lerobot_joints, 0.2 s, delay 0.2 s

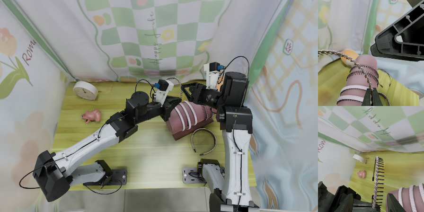R joints -6 57 73 -52 -44 21, 262 -140 361, 65 63 -42, 25 -70 -67, 47. L joints -48 70 53 4 15 -15, 240 -106 312, 44 -88 -21, -82 -48 30, 4. Camera -111 -38 954, 46 1 -89, -2 -100 -2
{"right_j1.pos": -5.9, "right_j2.pos": 56.8, "right_j3.pos": 73.0, "right_j4.pos": -52.1, "right_j5.pos": -44.0, "right_j6.pos": 20.9, "right_grip.pos": 51, "left_j1.pos": -48.2, "left_j2.pos": 69.7, "left_j3.pos": 52.9, "left_j4.pos": 4.5, "left_j5.pos": 14.9, "left_j6.pos": -15.0, "left_grip.pos": 4}

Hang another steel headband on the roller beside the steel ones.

{"right_j1.pos": 0.2, "right_j2.pos": 58.4, "right_j3.pos": 67.7, "right_j4.pos": -44.3, "right_j5.pos": -35.8, "right_j6.pos": 30.5, "right_grip.pos": 52, "left_j1.pos": -48.2, "left_j2.pos": 69.7, "left_j3.pos": 52.9, "left_j4.pos": 4.5, "left_j5.pos": 14.9, "left_j6.pos": -15.0, "left_grip.pos": 0}
